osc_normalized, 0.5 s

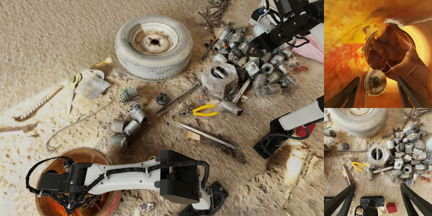R 271 -260 331, 47 -3 -88, -3 -100 2, 94. L 267 532 128, 17 19 -97, -3 -98 -20, 78. Camera 5 407 895, 42 -33 -85, -62 -79 0

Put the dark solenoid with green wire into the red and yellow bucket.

[0.000, 0.000, 0.000, 0.000, 0.000, 0.000, -1.00, 0.005, -0.004, 0.602, 0.117, -0.111, 0.074, -0.67]
